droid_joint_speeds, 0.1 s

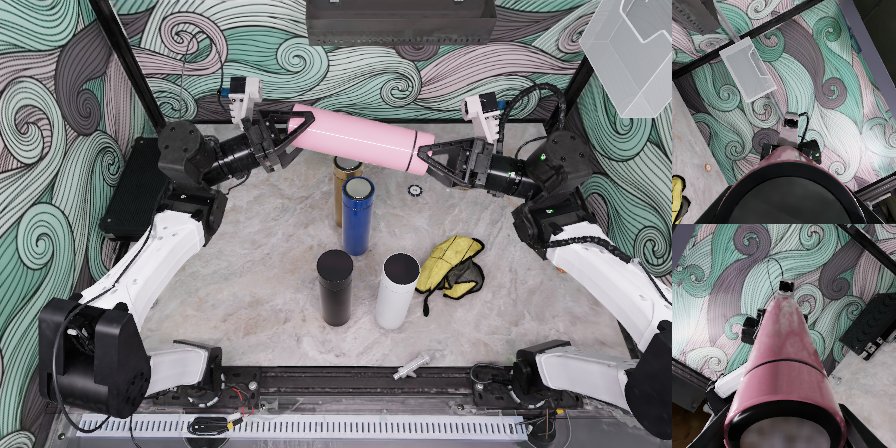R joints 17 68 47 33 -62 67, 261 -80 384, 21 97 11, 58 -3 -82, 66. L joints -12 70 50 38 56 -79, 301 100 407, 35 -92 17, -46 -2 89, 65. Camera -176 46 858, 55 1 -83, 1 -100 -1

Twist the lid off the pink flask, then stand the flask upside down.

[0.00, 0.01, -0.02, 0.04, -0.02, -0.02, 0.52, 0.01, 0.01, 0.01, 0.02, 0.01, 0.00, 0.52]
